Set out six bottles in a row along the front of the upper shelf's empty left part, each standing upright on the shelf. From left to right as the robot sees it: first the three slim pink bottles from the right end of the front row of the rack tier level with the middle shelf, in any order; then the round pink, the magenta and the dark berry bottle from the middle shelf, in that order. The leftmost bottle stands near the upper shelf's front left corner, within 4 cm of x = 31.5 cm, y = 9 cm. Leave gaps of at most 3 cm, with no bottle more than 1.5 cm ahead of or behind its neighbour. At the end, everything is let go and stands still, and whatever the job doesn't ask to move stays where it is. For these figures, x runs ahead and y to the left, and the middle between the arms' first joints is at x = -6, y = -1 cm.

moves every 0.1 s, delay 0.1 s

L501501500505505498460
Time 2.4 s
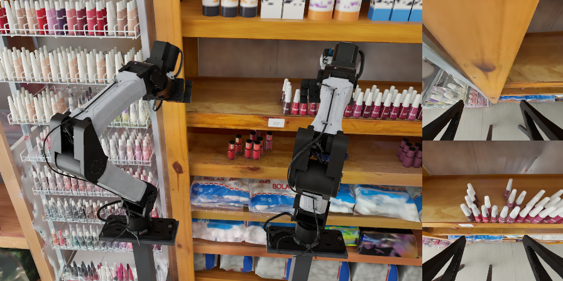C532 R581610489505553585600502493095 L471613499507555583599503489095

L503501499511510496460
L494509495517514496460
L488509491523516497467
L485510491526517498476
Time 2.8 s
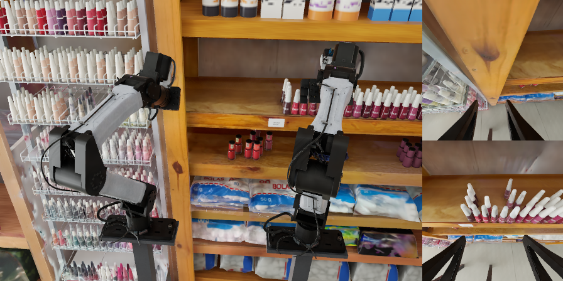C532 R581610489505553585600502493095 L468619497513550585599501485039

L488510491526519499492
L499501496521518500500
L502504497519519501500
L504506496520521501500
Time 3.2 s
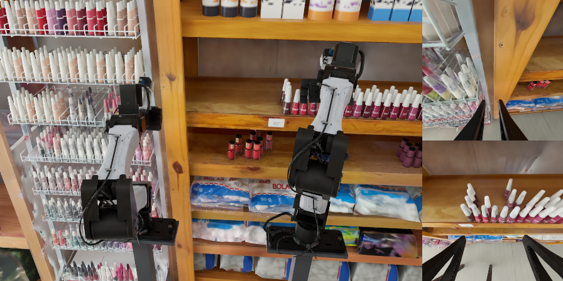C532 R581610489505553585600502493095 L458628494521533592597501477023

L500506496517517501500
L499510497515515501500
L502509500516516502500
L498512500514513503500
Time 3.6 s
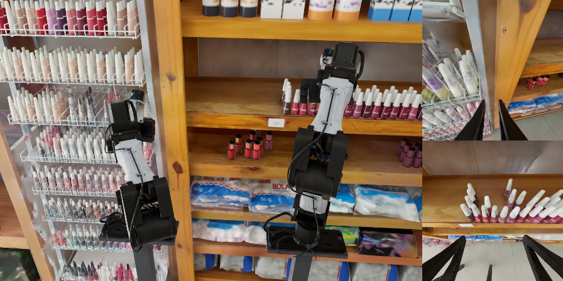C532 R581610489505553585600502493095 L453635494527524593596500472023

L494516504511510503500
L493515507510508504500
L491517509509506505500
L489518509508504505500
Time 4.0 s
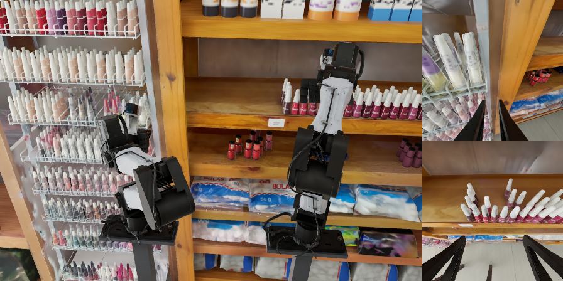C532 R581610489505553585600502493095 L449645495531520593595499468023

L489513510509503507500
L490509510509503507500
L491505509510503508500
L495496506510503508500
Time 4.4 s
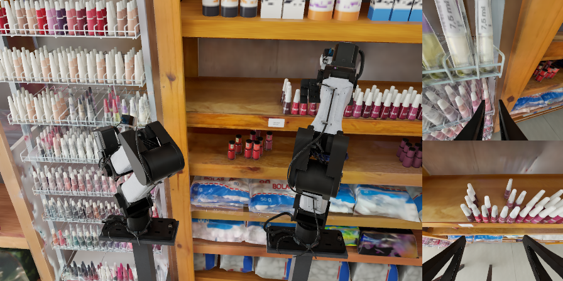C532 R581610489505553585600502493095 L444656498532521592595496468023

L497494504509502507500
L499494502508502506500
L499501501505502504500
L500505500502502502500
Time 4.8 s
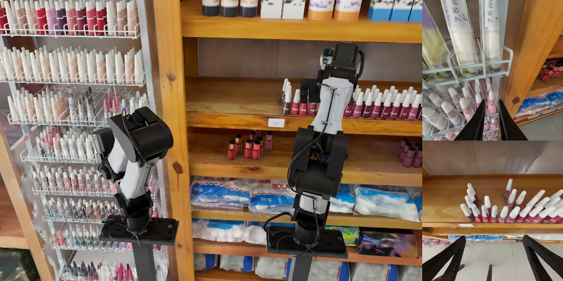C532 R581610489505553585600502493095 L443657500532518593595500468023

L500504500502502501500
L500502500503502502500
L500504500502502501500
L501503499
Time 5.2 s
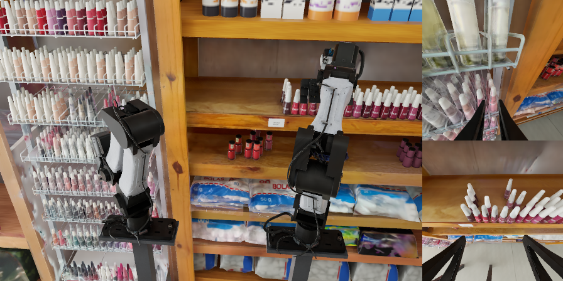C532 R581610489505553585600502493095 L442661500532520593595497468023

L502499499503502502500
L502497498503502502500
L503497498503502502500
L503498498502502502500
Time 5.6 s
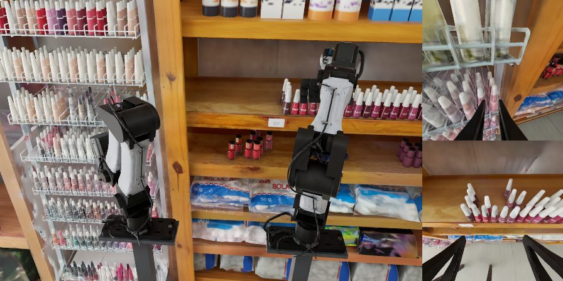C532 R581610489505553585600502493095 L441661500532520593595498468023

L503498498
L503499498
L502499499
hold
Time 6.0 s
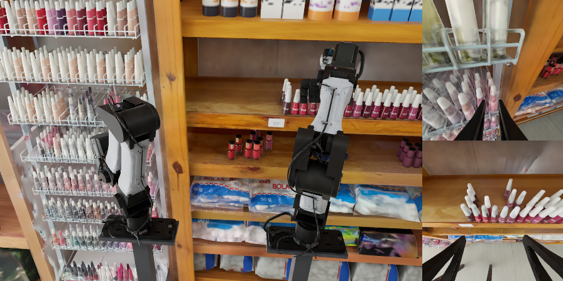C532 R581610489505553585600502493095 L442661500533519592594499467023

hold
hold
hold
hold
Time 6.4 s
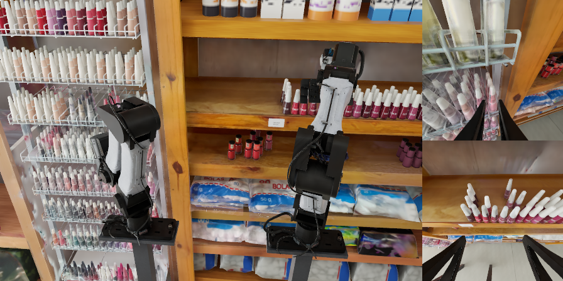C532 R581610489505553585600502493095 L442661500533519592594500466023

hold
L499499506502498501500
L498497512503497502500
L500501515503497501500
L500501516502497500500
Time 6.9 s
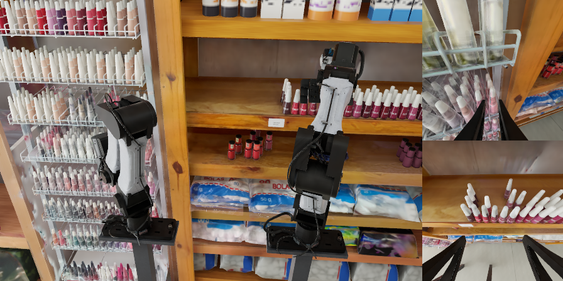C532 R581610489505553585600502493095 L443661501534518592594502466023

L498500514502496500500
L497499512502496500500
L497499511501497499500
L499502510
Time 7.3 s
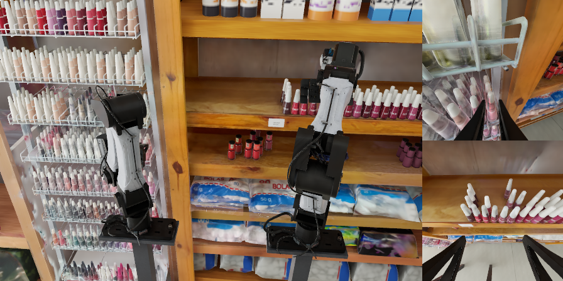C532 R581610489505553585600502493095 L444663504534517592594502465023

L500503510499498498500
L499502510
L497500508
L495500507
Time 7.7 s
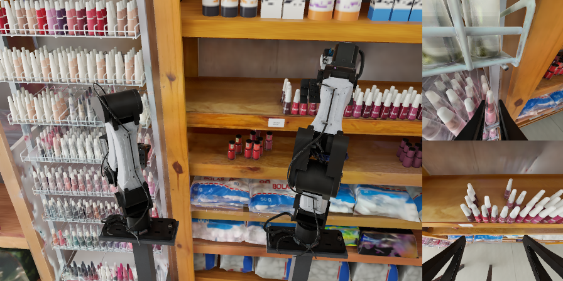C532 R581610489505553585600502493095 L446664506535518592594501465023

L495500506
L496500505
L496500505
L497500504
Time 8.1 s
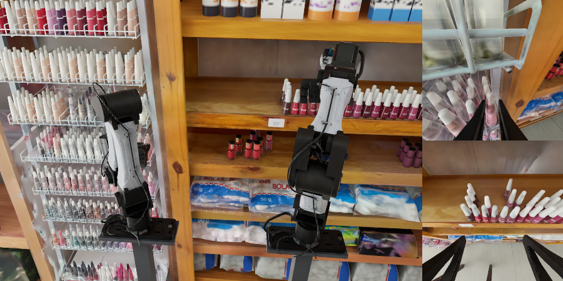C532 R581610489505553585600502493095 L445664506534517593594501466023

L498501503
L499501501
hold
hold
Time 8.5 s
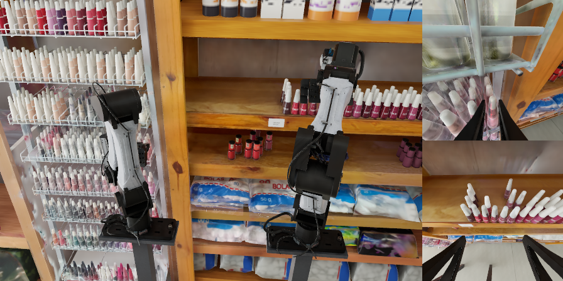C532 R581610489505553585600502493095 L445664507533518593594500467023

hold
L500500500500501500493
L500500500500501500493
L500500500500501500488
L501501499500501500489
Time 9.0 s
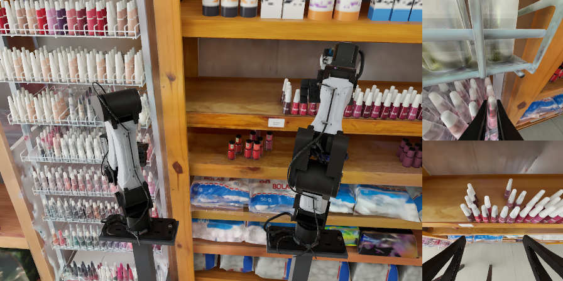C532 R581610489505553585600502493095 L444664507532518593594500467017

L501501499500501500490
L501501499500501500494
L502500499500501500494
L502500499500501500493
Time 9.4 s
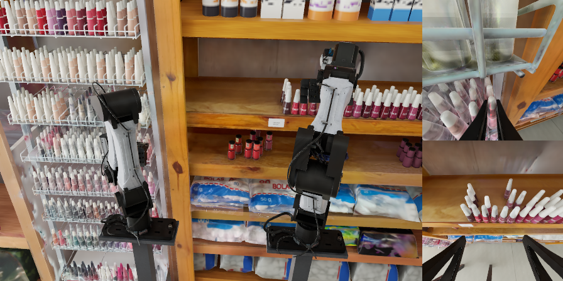C532 R581610489505553585600502493095 L445664507533518593594500467016

hold
hold
hold
hold
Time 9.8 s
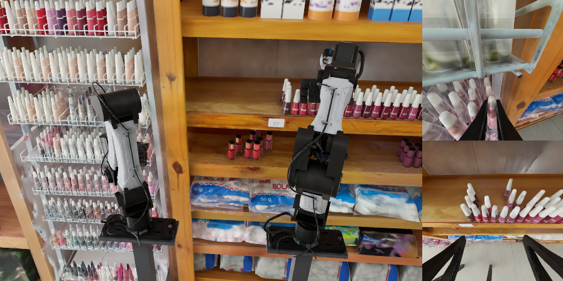C532 R581610489505553585600502493095 L445664507533517593594500466016

L501498498496500498490
L502496497493500497490
L503487497494501497490
L503483498495501498490
L502490493495502497490
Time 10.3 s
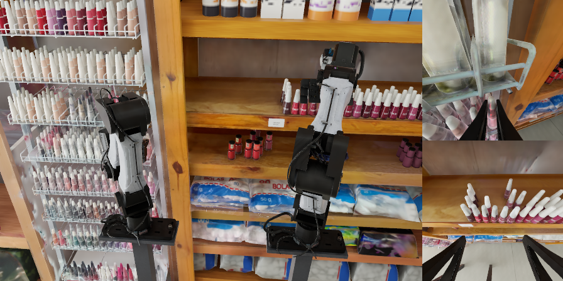C532 R581610489505553585600502493095 L445658507534517593594500466016

L502495488495503498490
L497502477495503497490
L493502469497502498490
L493500470496498497490
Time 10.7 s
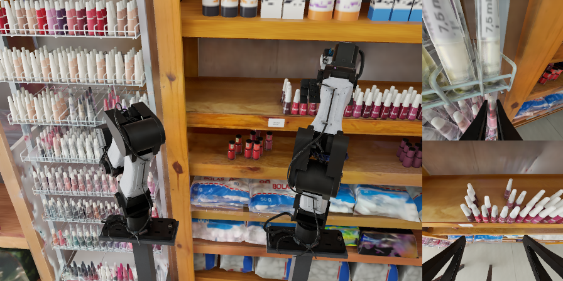C532 R581610489505553585600502493095 L444654503534518592594499466016

L499501473494495495490
L514496480492494493490
L524490485491492492490
L533481489490491492490
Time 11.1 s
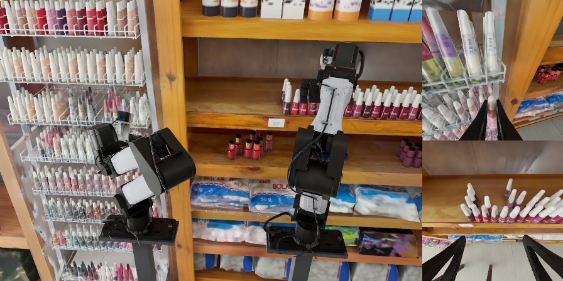C532 R581610489505553585600502493095 L443648495529516594595502470016

L534472491490488493490
L523473495491486493490
L509479498492483495490
L498484502494480496490
